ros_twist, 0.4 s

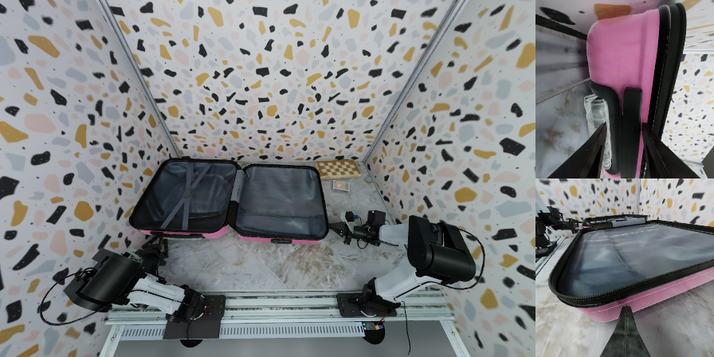R 280 -226 71, 38 89 -24, 91 -40 -6, 0. L 228 488 75, 98 3 -17, 17 3 99, 46. Camera -58 63 802, 64 -2 -77, -1 -100 1

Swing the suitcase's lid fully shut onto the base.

right_twist: {linear: {x: -0.001, y: 0.001, z: 0.000}, angular: {x: 0.01, y: 0.01, z: 0.00}}
right_gripper: {position: 0.001}
left_twist: {linear: {x: 0.022, y: -0.001, z: -0.001}, angular: {x: 0.00, y: 0.01, z: 0.00}}
left_gripper: {position: 0.046}
